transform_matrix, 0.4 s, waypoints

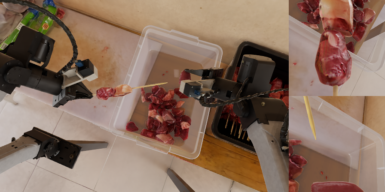R 374 -58 208, 17 83 -53, 81 19 55, 44. L 212 195 214, 14 -64 -75, -80 -52 29, 3. Camera 148 -7 742, 23 9 -97, 38 -93 0
right matrix: -0.559 0.811 0.170 0.374 0.526 0.189 0.829 -0.058 0.641 0.553 -0.532 0.208; gripper: 0.044
left matrix: 0.577 -0.804 0.142 0.212 -0.564 -0.518 -0.643 0.195 0.591 0.291 -0.753 0.214; gripper: 0.003

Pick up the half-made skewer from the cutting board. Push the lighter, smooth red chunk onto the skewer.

right matrix: -0.575 0.800 0.173 0.371 0.515 0.189 0.836 -0.058 0.637 0.570 -0.520 0.217; gripper: 0.031
left matrix: 0.553 -0.818 0.161 0.217 -0.561 -0.508 -0.654 0.193 0.616 0.271 -0.739 0.219; gripper: 0.000
